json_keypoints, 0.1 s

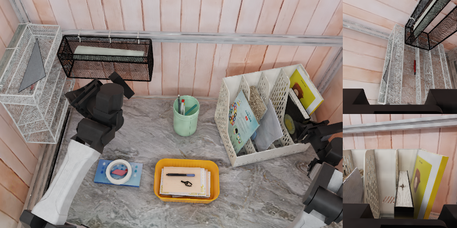R 460 -440 164, 96 29 3, 29 -96 0, 35. L 340 342 430, 75 64 -19, 7 -36 -93, 29. Camera -192 26 1134, 57 2 -82, 4 -100 0
{"right": {"points": [345.2, -475.0, 160.6, 452.1, -414.1, 164.6, 468.0, -466.8, 164.4]}, "left": {"points": [250.6, 265.4, 453.0, 342.1, 333.1, 407.8, 338.7, 350.5, 453.1]}}

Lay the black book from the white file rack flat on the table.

{"right": {"points": [355.4, -472.8, 161.2, 462.9, -412.9, 165.4, 478.3, -466.0, 164.3]}, "left": {"points": [250.6, 265.4, 453.0, 342.1, 333.0, 407.6, 338.6, 350.6, 453.4]}}
